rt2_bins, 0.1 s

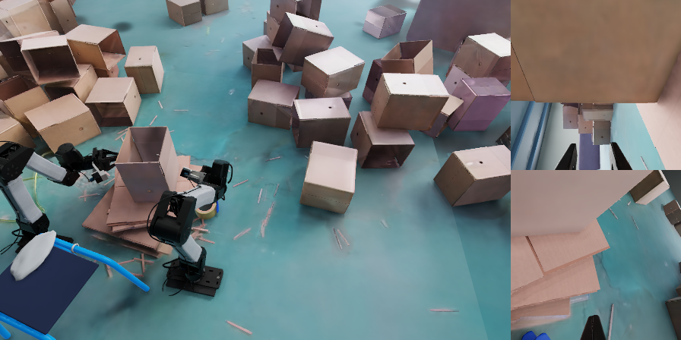R 363 -226 147, 62 66 -43, 71 -24 67, 0. L 358 130 168, 44 -90 -1, -1 0 -100, 28. Camera -362 -605 1079, 64 13 -76, 20 -98 1

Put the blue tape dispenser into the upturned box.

0 126 126 126 126 140 119 255 128 128 128 128 128 128 178
